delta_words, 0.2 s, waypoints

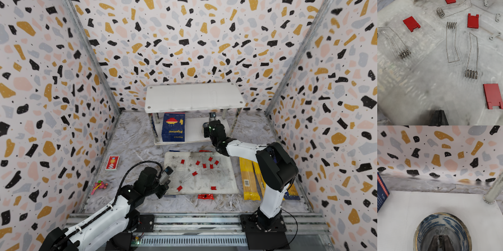R 137 700 612, -9 36 93, 99 -4 11, 5. L -94 805 305, 54 69 48, 67 0 -75, 0. Camera 864, 1 76 65, 100 -1 0

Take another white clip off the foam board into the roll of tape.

R left 2 down 31 away 37 tipnear 12 cw 1 tipleft 2 close 5 L left 2 down 3 near 1 tipleft 1
